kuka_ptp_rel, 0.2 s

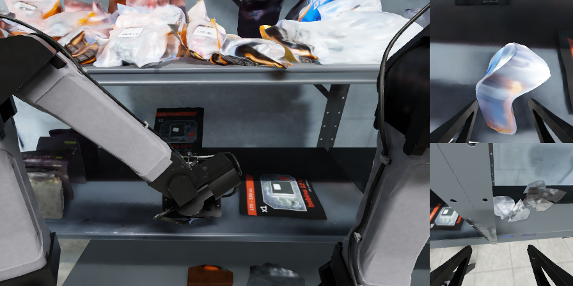R joints -97 88 75 -77 -56 -94, 108 -510 222, 82 -10 -56, -9 -99 5, 92. L joints -61 96 42 -16 -39 -60, 248 12 33, 69 8 -72, 10 -99 -1, 86. Camera -179 -60 434, 89 3 -46, 2 -100 -2

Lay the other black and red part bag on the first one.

L: PTP_REL {A1 -1.22, A2 -1.76, A3 0.26, A4 -2.94, A5 -0.41, A6 -1.49}
L: GRIP(86.1)
